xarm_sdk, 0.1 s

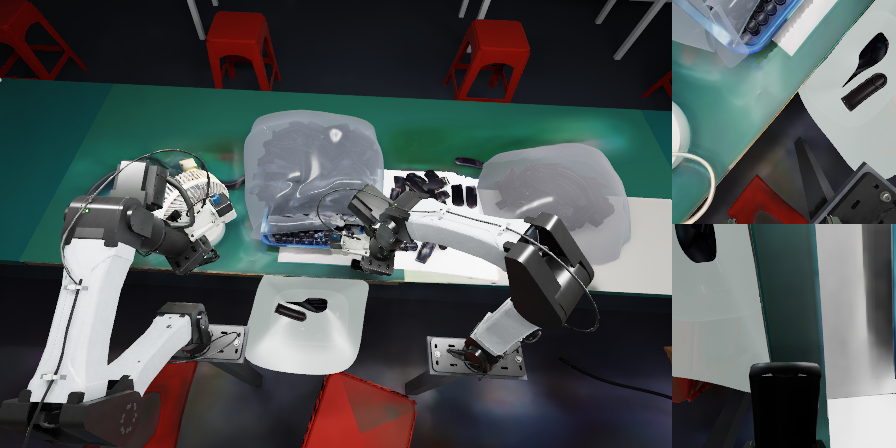R 183 -67 65, -2 17 -98, 99 -13 -4, 25. L 135 261 211, 27 -30 -92, -75 -66 0, 40. Camera -154 9 842, 50 1 -87, 5 -100 2
right.set_servo_cartesian([183.2, -67.4, 65.0, -177.4, -9.7, 82.4])
right.set_gripper_position(228)
left.set_servo_cartesian([134.9, 260.8, 210.6, -179.8, -23.7, -48.5])
left.set_gripper_position(373)

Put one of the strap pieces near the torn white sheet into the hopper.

right.set_servo_cartesian([177.1, -37.3, 76.1, -179.9, -11.1, 80.1])
right.set_gripper_position(174)
left.set_servo_cartesian([137.3, 260.2, 211.8, -180.2, -23.8, -48.8])
left.set_gripper_position(379)
